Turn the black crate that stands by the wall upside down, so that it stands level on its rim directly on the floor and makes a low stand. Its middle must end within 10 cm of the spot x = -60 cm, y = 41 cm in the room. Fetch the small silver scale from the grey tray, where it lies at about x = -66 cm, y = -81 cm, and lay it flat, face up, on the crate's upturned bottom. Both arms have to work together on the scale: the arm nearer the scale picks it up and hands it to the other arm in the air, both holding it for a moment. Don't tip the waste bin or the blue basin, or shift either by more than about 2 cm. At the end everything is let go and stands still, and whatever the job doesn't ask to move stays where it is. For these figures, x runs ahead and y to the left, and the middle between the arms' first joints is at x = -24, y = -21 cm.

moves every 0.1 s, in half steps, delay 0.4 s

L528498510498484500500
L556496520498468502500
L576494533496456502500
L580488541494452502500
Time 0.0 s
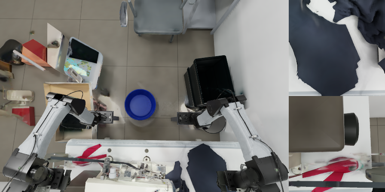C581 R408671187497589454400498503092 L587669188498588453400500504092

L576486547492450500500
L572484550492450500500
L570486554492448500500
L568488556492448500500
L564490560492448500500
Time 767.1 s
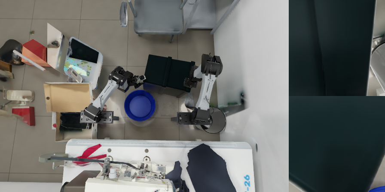C581 R500832340577557527533500406044 L593820326509600497596490472000

R584398535524518478500 L518514472494498500500
R586398535524518478500 L520514472494498500500
R586398535524516478500 L520514470492498500500
R584398537524516478500 L520514470492498500500
R584398537524516478500 L520514470492498498500
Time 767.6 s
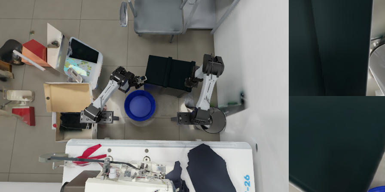C581 R502831338576559528533501406044 L596820327509600498596491473000

R584398539524516478500 L520514468492498498500
R584398539524516480500 L520514468492498498500
R586398539524516480500 L522516468492500498500
R586398539524514478500 L522516468492500498500
R586398539524514478500 L522516466492500498500
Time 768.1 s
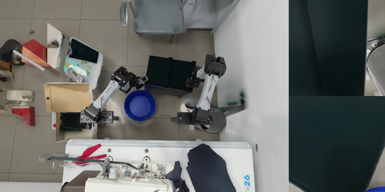C581 R503829337575559528533502406044 L598820326509600499596491473000

R586400537524514480500 L524516466492498498500
R586402535524514480500 L524518466492498498500
R586402535524514480500 L524518466492498498500
R586404533524514480500 L526518464490498496500
R586404531524514480500 L528518464490498496500
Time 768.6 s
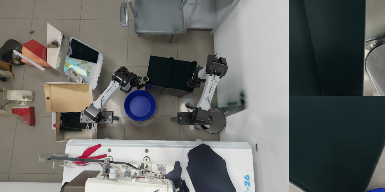C581 R505828337575560528533503406044 L600820326509600499596491473000

R586406531522514482500 L530520464490500496500
R586406529522512482500 L532520464490500496500
R586408527522512482500 L532522464490500496500
R584410525522512484500 L530522464490498496500
R582414525520512484500 L530522462490498496500
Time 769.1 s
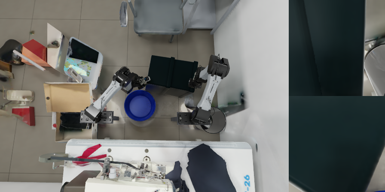C581 R507825337574561529533505406044 L603820325508600499596492473000

R580416523520512484500 L530524462490498496500
R580418523520510484500 L528524462490498496500
R578420521520510486500 L528524462490498496500
R578420519518510486500 L528526462490498496500
R578422519518510486500 L526526460490498496500
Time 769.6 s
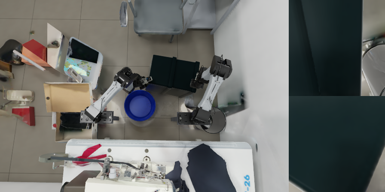C581 R511822336573561531533507406044 L607820325509600499596491473000

R578424519518510486500 L526528460490498498500
R578424517518510486500 L524528460490498498500
R578424517518510488500 L524528460490498498500
R578426515516510488500 L522530460490498500500
R578426513516510486500 L520530460490498500500
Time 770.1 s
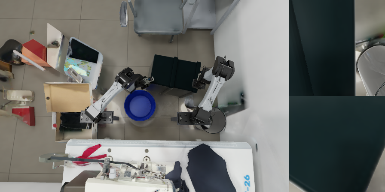C581 R514820336572561532534510406044 L611820324510600499596491473000

R580426511516512486500 L518530460490498502500
R500500500500500500500 L500500500500500500500
R500500500500500500500 L500500500
R506494500 L488500500
R522482506506506492500 L488500496
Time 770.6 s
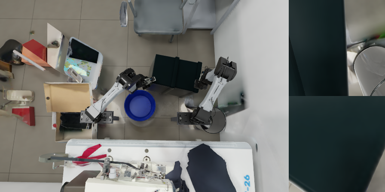C581 R516819336570563534535512407044 L615820324511599500596490473000

R518486506504504494508 L490500496
R516486510506502494500 L490500494
R514486512506502496500 L492500494
R514488510506502496508 L492500494
R510492508 L492500494
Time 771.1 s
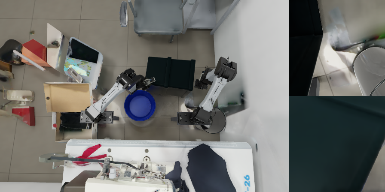C581 R515820334568565533535511407043 L615820324511599500595489472000

R508494506 L492500496
R504496502502502500508 L494500498
hold
hold
R500498500500500500508
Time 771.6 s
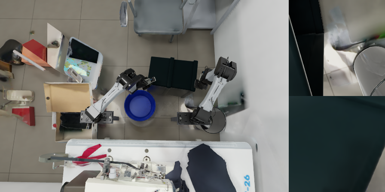C581 R517819335570563534535512407041 L615820324511599500595489472000

hold
hold
R500500500500500500508
hold
hold
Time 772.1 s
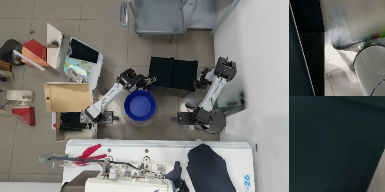C581 R517819335570563534534513407038 L614820323511599499596490472000

R500500500500500500508
R500498500
R500500500
R500500500500500500508
hold
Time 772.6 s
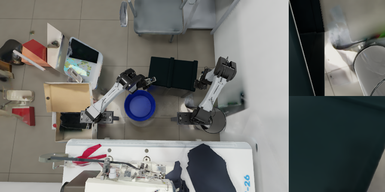C581 R517819335570563534534513407036 L614820323511599499596490472000

hold
R500500500500500500508
hold
hold
R500500500500500500508
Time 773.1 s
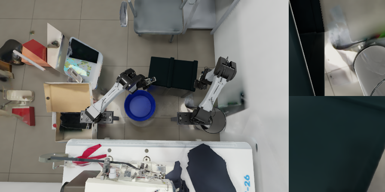C581 R517819335570563534534513407033 L614820323511599499596490472000

hold
hold
R500500500500500500508
hold
hold
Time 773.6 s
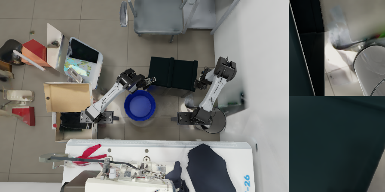C581 R517819335570563534534513407031 L614820323511599499596490472000

R500500500500500500508
hold
hold
R500500500500500500508
R500500500
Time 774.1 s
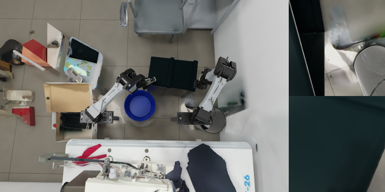C581 R517819335570563534534513407028 L614820323511599499596490472000

hold
R500500500500500500508
hold
hold
R500500500500500500508
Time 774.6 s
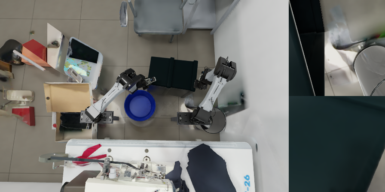C581 R517819335570563534534513407025 L614820323511599499596490472000

hold
hold
R500500500500500500508
hold
hold
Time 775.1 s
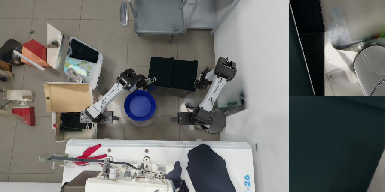C581 R517819335570563534534513407023 L614820323511599499596490472000

R500500500500500500508
hold
hold
R500500500500500500508
hold
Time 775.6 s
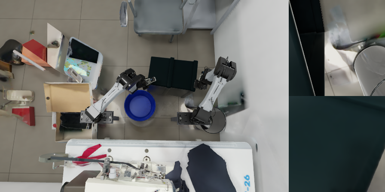C581 R517819335570563534534513407021 L614820323511599499596490472000

hold
R500500500500500500508
hold
hold
R500500500500500500508
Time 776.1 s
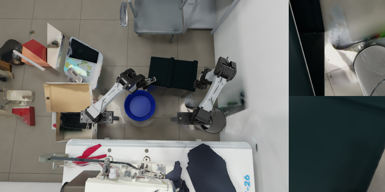C581 R517819335570563534534513407018 L614820323511599499596490472000

hold
hold
R500500500500500500508
hold
hold
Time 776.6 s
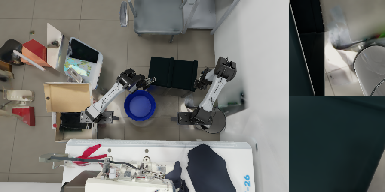C581 R517819335570563534534513407015 L614820323511599499596490472000

R500500500500500500508
hold
hold
R482482500498500498514 L502506510500496510500
R464464502496500494512 L504512522500490520500
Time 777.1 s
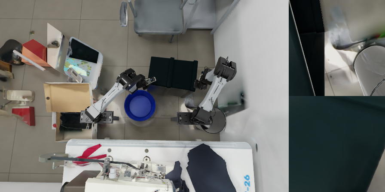C581 R517819335570563534534513407013 L614820323511599499596490472000

R446460504496500492519 L508518536500484526500
R430466512494500492514 L510526538502482530500
R420482509492500496515 L506534524500480534500
R418490503492502496509 L500538516498478536500
R422492501496502494510 L480532510500482526500
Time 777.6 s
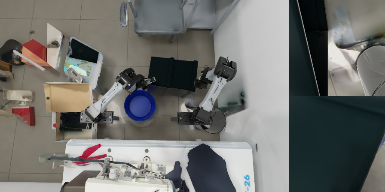C581 R516816334571562533533512406024 L613820324507600498596492474000

R422494501496504494506 L464522508504488516500
R422498501496504494507 L436514498502494518500
R424498503496504494505 L412512495500496522500
R426506503496504494507 L398508493500500522500
R428514500496506492505 L392502495500504524500
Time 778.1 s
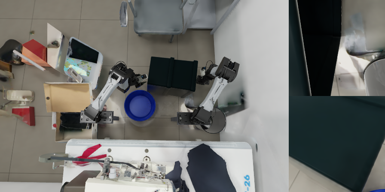C581 R501810338574559533536507407049 L616822334490599499598510484000

R442540494494506494500 L390496499500506522500
R458564486494506494500 L396490505502508520500
R476590474492506496500 L392486515504506520500
R482608458486504498500 L388486521504504522500
R484584458486502500500 L388486527506502524500
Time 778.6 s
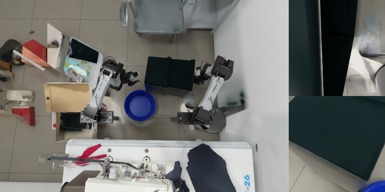C581 R486809342576556533536505407059 L604823334485599499598514485000

R482556464486500502500 L392486531508504524500
R482536470488500502500 L412486527508502522500
R484532472490500502500 L432486526508500522500
R482532472490498502500 L462488520506500516500
R482532472490498502500 L482490516506500510500
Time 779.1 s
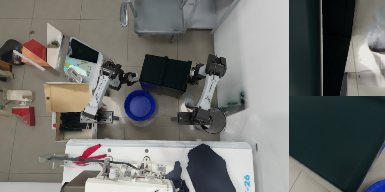C581 R485818343579553531534505406059 L593823333487599498597512479000

R484530474490498502500 L512492512504498504500
R488520482492498502500 L540494506502496500500
R494508492 L566494504504492502500
L588494507504490500500
L576496507504490500500
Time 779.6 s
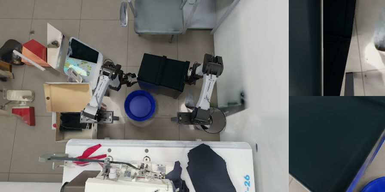C581 R484821341579554530534502406059 L589823333487599498596513477000

L544468502504492494500
L518442494500496488500
L508430492498500486500
L490436494500504480500
L474452482498508480500
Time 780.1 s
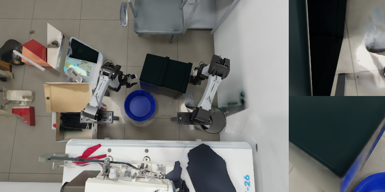C581 R483822339578555529534500406059 L600823333486599499597513478000

L462466468496510482500
L468482472496510486500
L480490484498510488500
L486494494500510488500
L488494496502508490500
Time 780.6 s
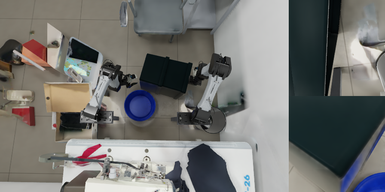C581 R483822339578555529534500406059 L596812328494600497598506479000

L490494498502506492500
L494494498502506494500
L496494502502506494500
L494494502502504494500
L492494500502504494500
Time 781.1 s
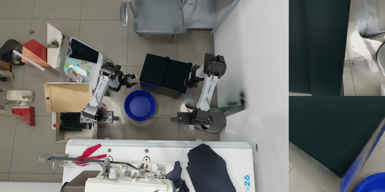C581 R483823339578555529534500406059 L590812324499600495597500477000

L496494502502504494500
L502494504502504494500
L508494508502504496500
L508494508
L508494508
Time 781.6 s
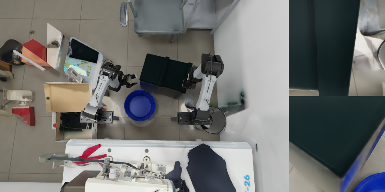C581 R483823339578555529534500406059 L586812321501600495597498475000

L508494508
L508494508
L506494508
L504496506
L502498502
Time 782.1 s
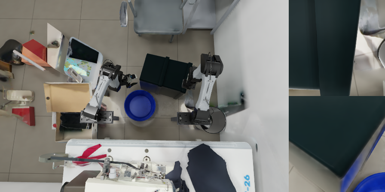C581 R483823339578555529534500406059 L586812321501600495597497474000

hold
hold
R500522502500502502500 L488518494500502500500
R498542504498504506500 L476536490502504500500
R512548508498504504500 L478544488
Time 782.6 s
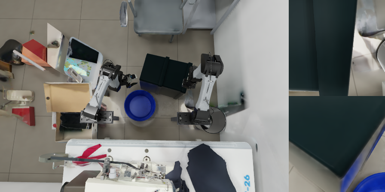C581 R483823339578555529534500406059 L587811322502600496596496474000

R526540514 L480550474494502502500
R526522514 L490542470492502502500
R530518510 L492538478
R530520506 L494536482496500500500
R528522504 L494536478
R524520504 L496532476494498498500
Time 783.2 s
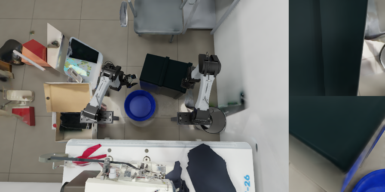C581 R483829340578557527534498406059 L585814323503600498596497472000

R522518504 L496530478
R520516506 L498528480
R520516504 L498528476
R520518504 L498530474494498498500
R522514502 L498528474494498498500
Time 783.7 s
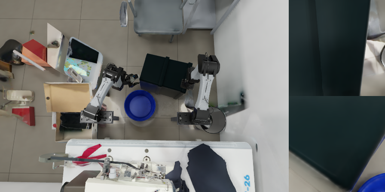C581 R487832342578557526532500405059 L585817323503600498595496470000

R520512502 L496526474494498498500
R516508502500500502495 L496524478
R512508502500500502495 L494524476
R510508500500500502495 L494524476494498500500
R510506500500500502495 L494518478
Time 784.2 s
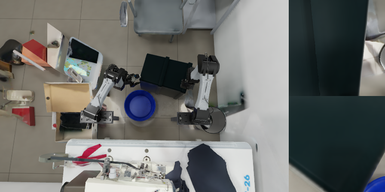C581 R490834343578557526532500405059 L586818323505600498595495470000

R510506500500500502495 L494514484
R510506500502500502495 L494514482
R508506500502500500495 L494514482
R502504498500498500495 L494514484
R500502500500498500495 L494514482
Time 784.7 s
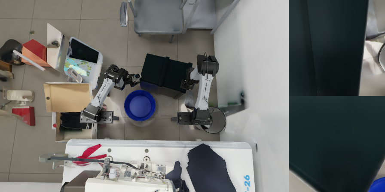C581 R491834344578557526532499405051 L586819322506600498595494471000

R500498502500500500495 L494514484
R502496502502500500495 L494514482
R502496502502500500495 L494514484
R502496502502500500495 L494514482
R502496502502500500495 L494514484
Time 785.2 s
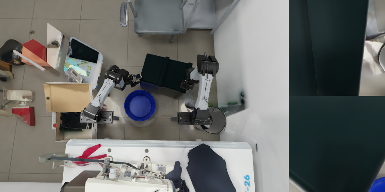C581 R491835343577558526533499405042 L586819322506600498595494471000

R502496502502502498508 L494514484
R502496502 L494514484
R504496502 L494514484
R502496502 L494514484
R502496502 L494514482
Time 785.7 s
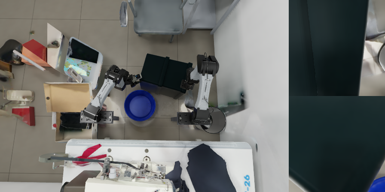C581 R491835343577558527533499406038 L586819322506600498595494471000

R504496502 L494514484
R502496502 L494514482
R502496502 L494514484
R502496502 L494514484
R502496502 L494514482
R502496502 L494514484
R502496502 L494514484
R502498502 L494514484
R502498502 L494514484
R502496502 L494514484
R502498502 L494514484
R502498502 L494514484
R502500502500500500516 L492502488496498504500
R502502502500498502516 L488492492496498506500
R500506498498498502509 L488492494496498508500
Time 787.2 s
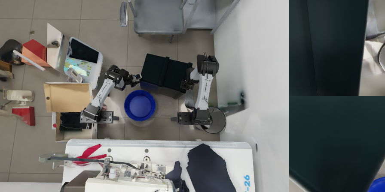C581 R491835343577557526533499406038 L586819322506600498595494471000

R496512492496496506500 L480494492498498506500
R498512492496496506500 L476494494
R498512494496496506500 L472496490498498506500
R498512494496496506500 L480500492
R498512494496496506500 L488504496
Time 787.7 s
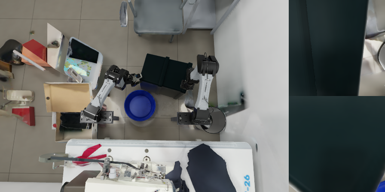C581 R492834344579555526531501405053 L586819322506600497595494471000

R498512496496496506500 L492506496500502504500
R498512496496496506500 L494508496502502502500
R500510496496496506500 L496512494
R502508496496496504500 L498514488498500500500
R502508496498496504495 L496514484
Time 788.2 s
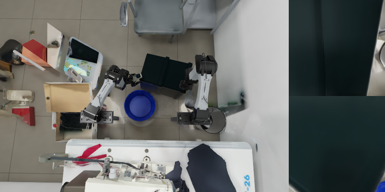C581 R493834344579555526531501405054 L583819321505600496596494472000

R502508496498498504495 L496514484
R500508496496498504495 L496514484
R502508496498498504508 L496514484
R502508496 L496514484
R502508496 L496512484
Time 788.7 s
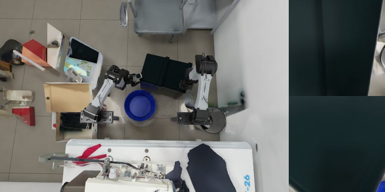C581 R493834344579555526531501405054 L584819322505600498596495471000

R500508496 L496512484
R500508496 L496512484
R502508496 L496512484
R502508496 L496512484
R502508496 L496512484
R502508496 L496514484
R500508496 L496514484
R500508496 L496512484
R500508496 L496514484
R500508496 L496514484
R502508496 L496512484
R502508496496496504500 L496512484
R498506496496496504514 L500514488494500502500
R494504496496496504506 L506514490494500504500
R492508496496496504500 L508514494494500502500
R488510496496496504495 L508514494
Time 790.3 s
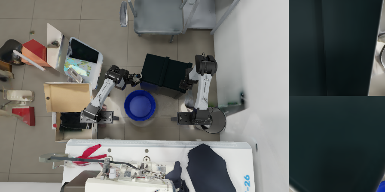C581 R493834344579555526531501405054 L584819322505600498595494471000

R490508496496496504495 L508514494
R492506496496498502495 L508514494
R492506494496498502495 L506514494
R492506494496498502495 L506514494
R492506494496498502495 L508514494
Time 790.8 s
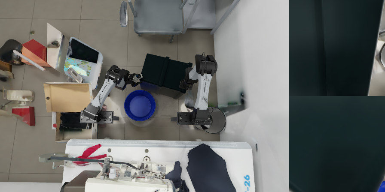C581 R493834344578556527531501405060 L584819322505600497595494471000

R492506494496498502508 L508514494
R492506494 L506514494
R494506494 L506514494
R494506494 L508514494
R494506494 L508514494
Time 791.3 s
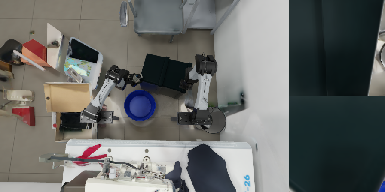C581 R493834344578556527532501405056 L584819322505600497596494471000

R494506494 L506514494
R494506494 L508514494
R494506496 L508514494
R494504496 L506514494
R496502498498498502508 L508514494
L508514494
L506514494
R500498506502498500508 L508514494
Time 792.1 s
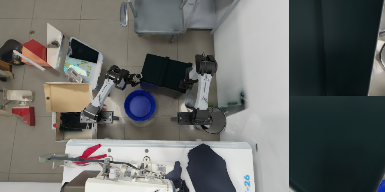C581 R493835344578557526532500405055 L584819322505600497596494471000

R500498506 L508514494
R500498504 L506514494
R500498504500498500508 L506514494
L508514494
L508514494
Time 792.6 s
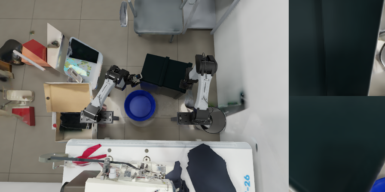C581 R492835343578557526532500405052 L584819322505600497596494471000

R500498502502500500508 L508514494
L506514494
L506514494
R500498502500500500508 L508514494
L508514494
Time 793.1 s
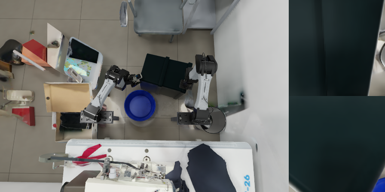C581 R492835343577558527533499406050 L584819322505600497596494471000

L508514494
R502498502500502500508 L508514494
L506514494
L506514494
L508514494
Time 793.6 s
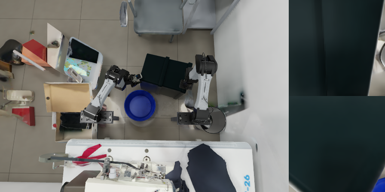C581 R492835343577558527533500406047 L584819322505600497596494471000

R502496502502502498508 L508514494
R504496502 L508514494
R504496502 L508514494
R504496502 L508514494
R504496502 L506514494
